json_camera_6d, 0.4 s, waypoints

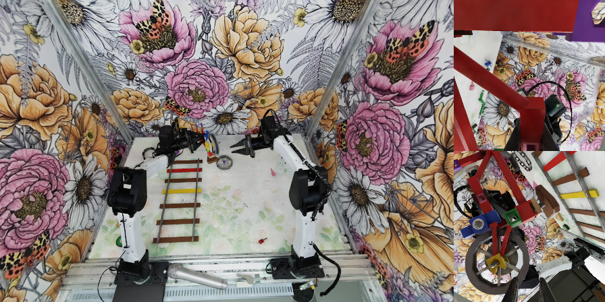R 29 -8 827, -95 21 25, 26 94 21, 20. L -104 -68 895, 90 -28 32, -4 -80 -60, 16. Camera 885, 0 -63 -77
{"right": {"position": [0.029, -0.008, 0.827], "rotation": [0.189, -0.264, 0.946, 0.265, 0.941, 0.209], "gripper": 0.020}, "left": {"position": [-0.104, -0.068, 0.895], "rotation": [-0.426, -0.526, 0.737, -0.039, -0.803, -0.595], "gripper": 0.016}}

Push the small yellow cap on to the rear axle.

{"right": {"position": [0.124, -0.005, 0.890], "rotation": [0.382, -0.646, 0.661, 0.464, 0.752, 0.468], "gripper": 0.026}, "left": {"position": [-0.029, -0.056, 0.903], "rotation": [-0.323, -0.483, 0.814, 0.077, -0.871, -0.486], "gripper": 0.000}}
